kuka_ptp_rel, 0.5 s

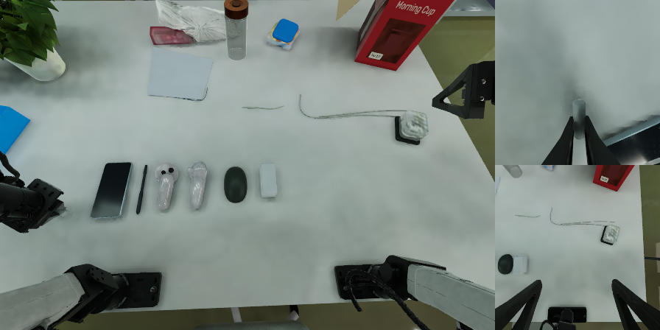R joints -12 76 99 -83 -5 -11, 278 -351 317, 51 -1 -86, 1 -100 2, 94. L joints 41 83 44 -41 -4 -20, 187 486 34, 8 17 -98, 88 -48 -1, 15. Camera 67 10 559, 40 -3 -91, -3 -100 1

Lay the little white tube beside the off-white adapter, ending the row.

L: PTP_REL {A1 -0.02, A2 -0.09, A3 0.41, A4 -0.58, A5 0.00, A6 -0.02}
L: GRIP(0.0)
